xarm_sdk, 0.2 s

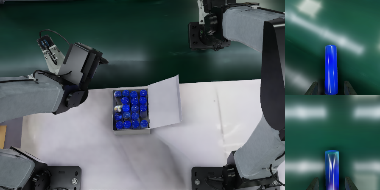R 378 -176 5, 37 4 -93, 8 -100 -1, 37. L 282 202 2, 57 40 -72, 55 -83 -3, 38. Camera -21 -26 685, 33 2 -94, 1 -100 -2
right.set_servo_cartesian([377.8, -176.2, 4.9, -179.3, -21.8, 4.2])
right.set_gripper_position(339)
left.set_servo_cartesian([282.4, 201.8, 2.4, -178.0, -44.3, 32.0])
left.set_gripper_position(348)

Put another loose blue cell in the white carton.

right.set_servo_cartesian([370.1, -177.2, 26.1, -179.6, -35.0, 4.4])
right.set_gripper_position(347)
left.set_servo_cartesian([282.9, 201.4, 0.6, -179.1, -44.4, 33.3])
left.set_gripper_position(352)
